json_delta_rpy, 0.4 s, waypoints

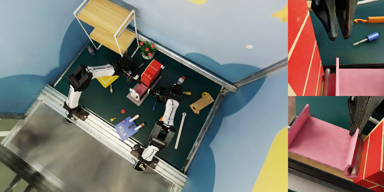R 409 -110 88, -2 84 -55, 95 19 26, 15. L 422 1 76, -7 -96 -27, -99 9 -6, 3. Camera 183 -180 1007, 18 11 -98, 53 -84 1

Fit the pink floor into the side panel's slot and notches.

{"right": {"position": {"x": -0.1, "y": 0.1, "z": 0.1}, "rotation": {"roll": 0.1, "pitch": -0.1, "yaw": 0.0}, "grip": 0.18}, "left": {"position": {"x": -0.2, "y": -1.3, "z": -9.5}, "rotation": {"roll": -0.1, "pitch": 0.9, "yaw": 0.0}, "grip": 0.00}}
